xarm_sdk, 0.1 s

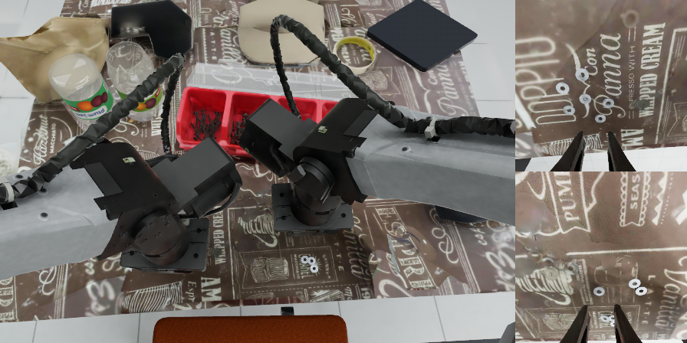R 209 -88 35, 0 0 -100, 0 -100 0, 25. L 169 95 37, 0 0 -100, -9 -100 0, 24. Camera 54 0 559, 43 -4 -90, -5 -100 2
right.set_servo_cartesian([209.0, -87.7, 35.3, -179.8, 0.0, 0.2])
right.set_gripper_position(227)
left.set_servo_cartesian([169.1, 95.0, 36.9, -179.9, -0.2, -5.0])
left.set_gripper_position(219)

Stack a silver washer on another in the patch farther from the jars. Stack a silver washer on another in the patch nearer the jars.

right.set_servo_cartesian([207.2, -89.4, 35.3, -180.0, 0.4, 0.2])
right.set_gripper_position(217)
left.set_servo_cartesian([167.8, 96.3, 36.6, -179.6, 0.2, -5.0])
left.set_gripper_position(217)
